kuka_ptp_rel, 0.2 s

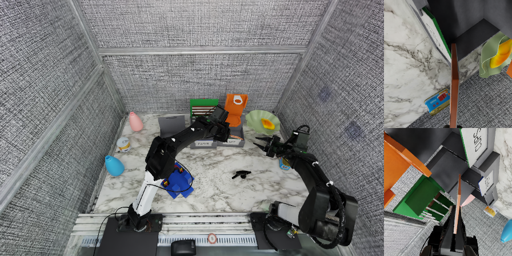R joints -19 68 41 -13 -56 102, 323 -267 201, 67 64 -37, -69 34 -64, 24. L joints -45 127 115 -36 15 -110, 388 -140 173, 28 -63 -72, 76 -31 57, 4. Camera -156 56 856, 66 1 -75, -1 -100 -2

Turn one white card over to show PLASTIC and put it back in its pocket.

R: PTP_REL {A1 0.00, A2 -0.06, A3 0.01, A4 -0.04, A5 0.00, A6 0.00}
R: GRIP(24.7)
L: PTP_REL {A1 2.47, A2 -2.64, A3 -2.21, A4 -2.80, A5 0.92, A6 -0.76}
L: GRIP(0.0)
